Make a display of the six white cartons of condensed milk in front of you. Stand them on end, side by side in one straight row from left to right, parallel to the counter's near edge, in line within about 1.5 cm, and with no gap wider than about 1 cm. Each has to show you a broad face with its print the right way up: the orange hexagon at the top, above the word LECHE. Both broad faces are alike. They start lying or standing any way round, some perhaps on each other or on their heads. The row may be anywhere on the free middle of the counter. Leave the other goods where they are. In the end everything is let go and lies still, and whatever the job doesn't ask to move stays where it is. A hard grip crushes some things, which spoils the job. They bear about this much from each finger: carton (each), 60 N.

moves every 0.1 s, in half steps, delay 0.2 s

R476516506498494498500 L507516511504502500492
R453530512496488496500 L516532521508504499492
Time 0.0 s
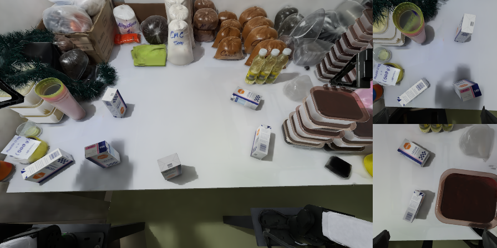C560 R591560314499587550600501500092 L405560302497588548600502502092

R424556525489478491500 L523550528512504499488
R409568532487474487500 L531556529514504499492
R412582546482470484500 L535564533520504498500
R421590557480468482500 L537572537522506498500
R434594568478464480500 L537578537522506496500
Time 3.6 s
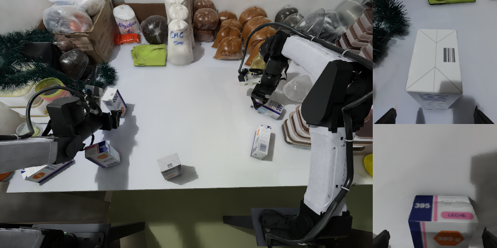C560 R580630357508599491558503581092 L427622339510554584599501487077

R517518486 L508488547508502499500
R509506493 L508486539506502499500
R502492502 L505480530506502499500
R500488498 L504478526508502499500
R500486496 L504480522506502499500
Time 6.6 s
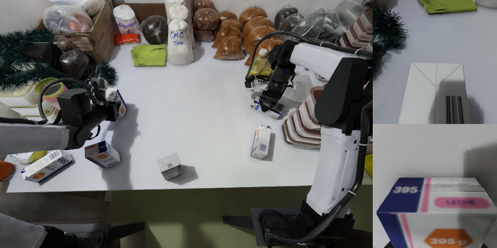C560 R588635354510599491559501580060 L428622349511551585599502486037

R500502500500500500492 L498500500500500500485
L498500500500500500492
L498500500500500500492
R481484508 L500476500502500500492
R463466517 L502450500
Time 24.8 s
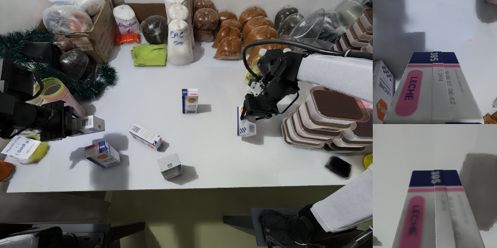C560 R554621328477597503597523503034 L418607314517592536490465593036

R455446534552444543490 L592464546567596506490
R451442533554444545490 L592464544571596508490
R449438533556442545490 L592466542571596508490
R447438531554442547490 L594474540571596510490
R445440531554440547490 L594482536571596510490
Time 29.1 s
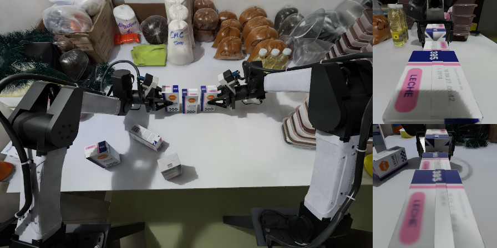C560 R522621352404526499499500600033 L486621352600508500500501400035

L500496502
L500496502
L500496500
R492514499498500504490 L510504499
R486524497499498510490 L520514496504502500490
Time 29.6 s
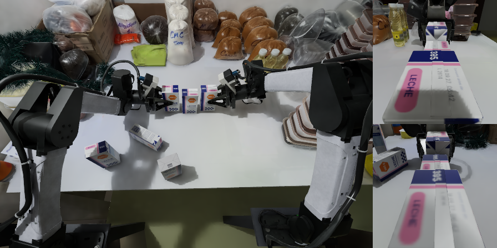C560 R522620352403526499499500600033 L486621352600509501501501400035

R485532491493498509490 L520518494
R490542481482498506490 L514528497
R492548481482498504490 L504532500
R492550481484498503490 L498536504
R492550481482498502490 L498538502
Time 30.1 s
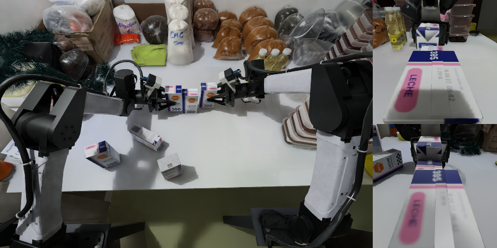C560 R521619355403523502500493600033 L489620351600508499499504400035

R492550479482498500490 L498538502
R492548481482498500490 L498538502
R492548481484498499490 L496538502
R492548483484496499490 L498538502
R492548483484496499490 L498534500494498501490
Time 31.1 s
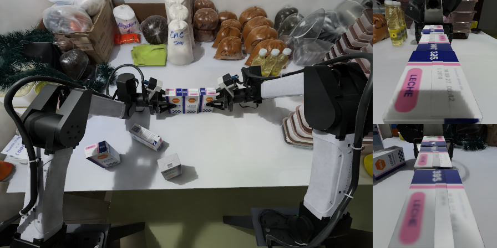C560 R520624353402522500500498600033 L489624351600508500500502400035

hold
hold
hold
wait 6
R500502502500500498539 L500502498500500500538
R500502502500500498539 L498502498500500500538
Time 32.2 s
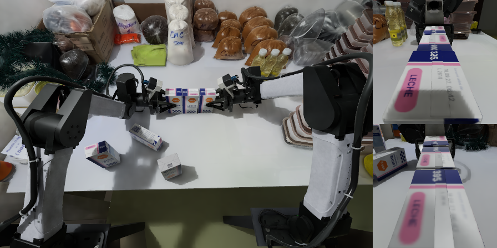C560 R520625352402521499499499600033 L489624351600508500500502400035

R502504504500502498521 L498504498498500500521
R505506508 L500506498
R507508507 L500506498
R507508505 L500504498
R521502506499504490505 L482498498496500504505
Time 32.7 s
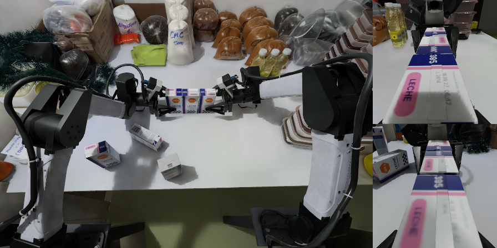C560 R519624352402520498497499600070 L489624351600507500500504400072

R533496507499504484505 L466490499497500508505
R551478511510502477500 L448464503509500509500
R572462522522502472500 L433426514527500508500
R583448525529500469500 L432404522539500507500
R583436525535498467500 L436398524547504508500
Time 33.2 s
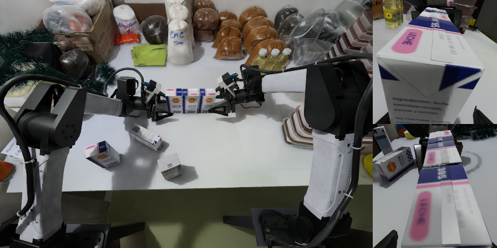C560 R522624349404526494498513599075 L486630348599514498500485401076

R565424510535494469500 L437404518545504510500
R552414497534490473500 L435410516549506514500
R525410470532486481500 L424406503548504524500
R507414449529484489500 L415402492549502534500
R481430419522484496500 L412404464548500542500
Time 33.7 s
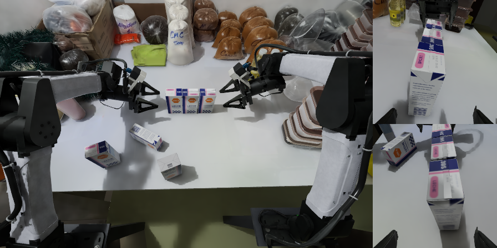C560 R535615348411544493498511599075 L471616348597523497501482402076

R460450393514482501500 L412408442542496546500
R434474373508480503500 L410424410528492544500
R422484368507478505500 L406450390514488541500
R420492367501478508500 L399478385503482536500
R422498370497480510500 L397492383501480532500
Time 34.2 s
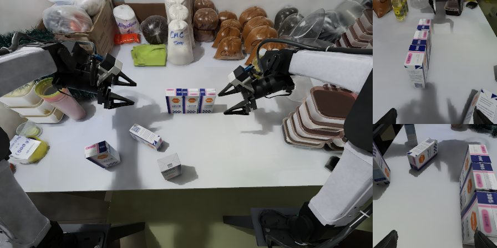C560 R529606331413547488486501599075 L455596336589545506507500400076

R427506378493482511500 L397506381500480524500
R431510380489482509500 L399514381502480520500
R438514389487484507500 L403532382501482514500
R442518397487484507500 L409546384503484510500
R454520410487486507500 L422566395505488508500
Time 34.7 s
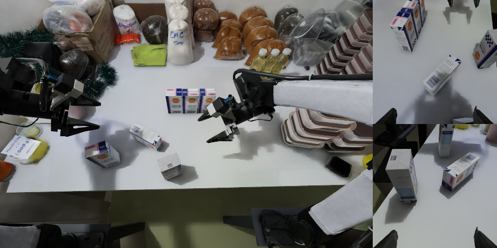C560 R512610308414543475470496595075 L434594312579558519524499403076

R461520419486488505500 L433578404507492507500
R474512436488492503500 L455576422507496507500
R481508447490496501500 L468568435507498507500
R493500465492500501500 L484540459507502507500
R500494476492500499500 L492520477507504505500
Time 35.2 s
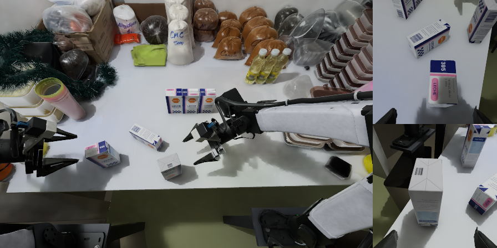C560 R502616294415540465461497592075 L420605294575559528537497407076

R505490486 L499508490507504505500
R503488488 L499506492504504504500
R503486490 L501504490
R503486490 L501504490
R503490490 L501504490
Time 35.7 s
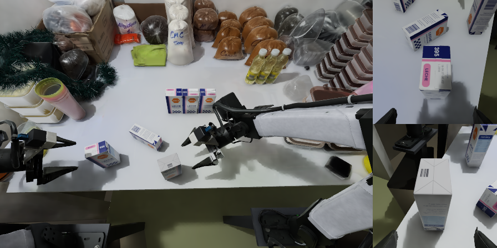C560 R501618292416539464461500592075 L418610290574560530537501407076

R503496490 L499502494
R501500492 L500502496
R502500496
hold
hold
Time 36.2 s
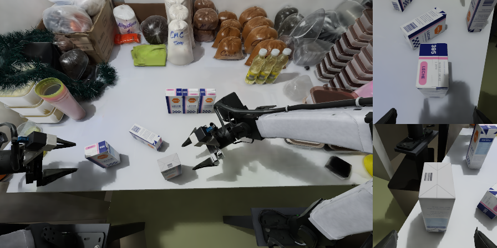C560 R501616291415539464460500592075 L418610289574561530535503407076

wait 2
R483510491500502502500 L519516506
R467522485 L537534513
R453530474496504496500 L554544519
R450538476489506493500 L564540520493498495500
R454544484487510487500 L558530521491494491500
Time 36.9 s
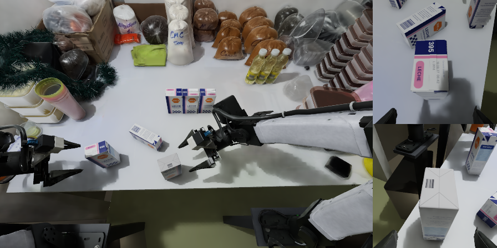C560 R497616289414536464459494591075 L420615289573562530534505406076

R461548491485510485500 L550522522489492489500
R474546498487510485500 L536512519491492489500
R480540504491510487500 L530506515491494489500
R489532507493508489500 L521500510493496491500
R495528509495506490500 L517498507495498490500
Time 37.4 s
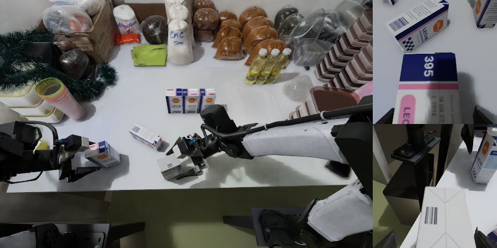C560 R488619284414535463459496591075 L428622293572563529534505406076

R497526510497506492500 L512498505497498492500
R497526510499506492500 L512498505499500492500
R497526510499506492500 L512498505499500492500
R497524510499504494500 L512498505499500492500
R497518508 L510498503497500494500
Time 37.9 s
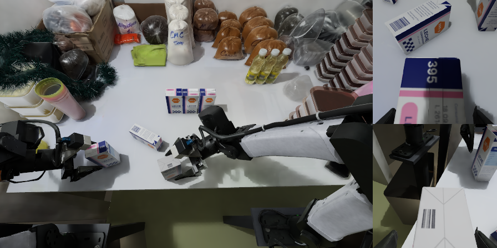C560 R488620284414536464460499592075 L429622294572563529536502407076

R497508506 L506500501
R495500507
R496498504
R496498502
R496496502
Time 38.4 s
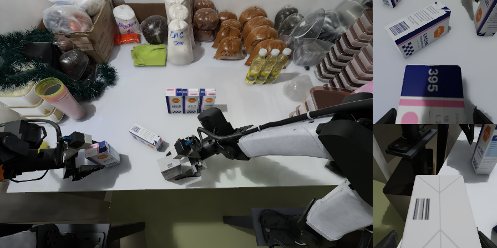C560 R488623285415539465462500592075 L431622294574561529536500407076

R496496502
R496496502
R498496502
R498496502
hold
hold
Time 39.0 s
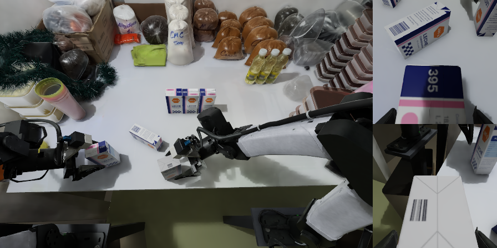C560 R487623285415538465462500592075 L431622294574561529536500407076

hold
hold
R502500498500500500492 L500500502502500500492
R502500498498500500492 L500500502502502500492
R502500498498500500485 L500500500500500500485
R502500498498500500485 L500498500500500500485
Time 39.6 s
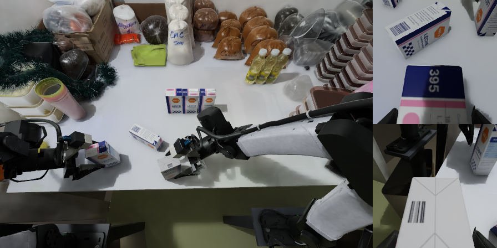C560 R487623285414538465462499592069 L431622294574561529536500407071

R502500498500500500485 L500498500502500500485
R502500498500500500485 L500498500502500500485
R502500498500500500485 L500498500502500500485
R502500498500500500485 L500498500500500500485
R502502498500500500485 L500498500500500500485
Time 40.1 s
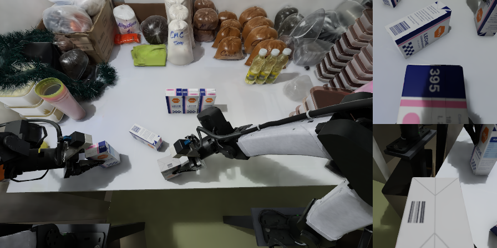C560 R487623285414538465462500593043 L431623294574561529536500407045

R502500498500500500485 L500498500500500500485
R502502498500500500485 L500498500502500500485
R502502498500500500492 L500498500502500500492
R502500498500500500492 L500498500500500500492
R502476498502500496492 L500472500500500500492
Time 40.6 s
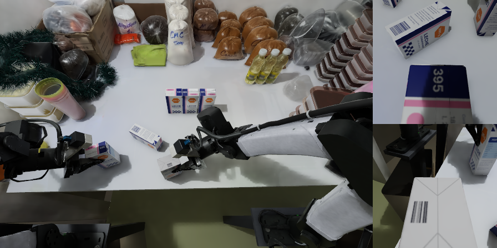C560 R487623286414538465462499593035 L431623294574561529536500407035

R504452498505502493490 L500444502
R518426502522506482490 L506404522506500501490
R529402513540506476490 L513368553516500501490
R547404530564502470490 L532374587516500499490
R554410547580494469490 L548396606510500495490
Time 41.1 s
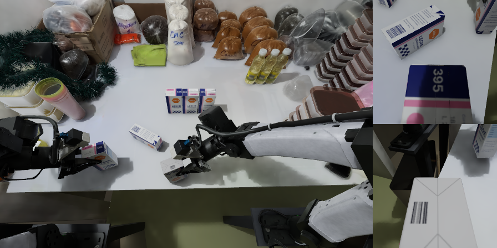C560 R492621282420550465465510593035 L431616294573564525535497406035

R563434551585484462490 L563432617499504492490
R569456552584478454490 L566456629495506490490
R571472550582470448490 L566474633495510492490
R573476552579464445490 L568478634497514492490
R573480552575460443490 L568484634501520494490
